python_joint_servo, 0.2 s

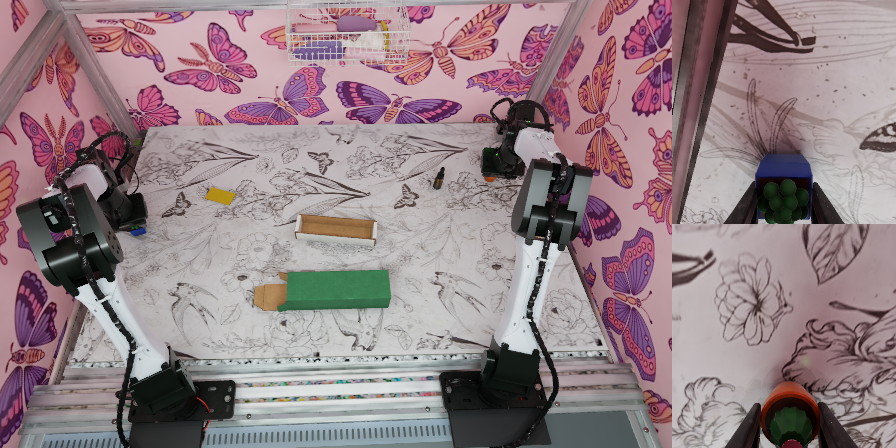R joints -14 139 115 -44 -2 -4, 542 -436 28, 36 -6 -93, -17 -98 0, 35. L joints 24 122 90 -46 1 5, 409 484 29, 18 6 -98, 33 -95 0, 33. Camera -156 9 877, 54 -2 -84, -4 -100 0
right.servo_j([-0.244, 2.419, 2.007, -0.769, -0.031, -0.068])
right.gripper.move(0.035)
left.servo_j([0.419, 2.133, 1.570, -0.810, 0.013, 0.088])
left.gripper.move(0.033)

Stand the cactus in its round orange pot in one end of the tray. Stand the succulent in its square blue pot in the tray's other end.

right.servo_j([-0.250, 2.333, 2.002, -0.853, -0.033, -0.074])
right.gripper.move(0.028)
left.servo_j([0.416, 2.089, 1.671, -0.961, 0.013, 0.089])
left.gripper.move(0.025)
